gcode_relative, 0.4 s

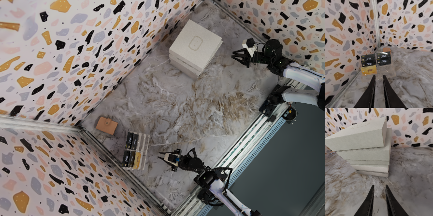R 342 -317 145, 87 31 -39, 25 -95 -19, 24. L 329 342 184, 90 38 -22, 37 -92 -8, 16. Camera 367 282 1164, 10 -13 -99, -79 -62 0

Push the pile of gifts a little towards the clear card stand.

T1 G91 G1 X-1.5 Y9.0 Z2.8 A-1.6 B-1.3 C-2.6 S26.0
T2 G91 G1 X0.0 Y0.0 Z0.0 A0.0 B0.0 C0.0 S16.2
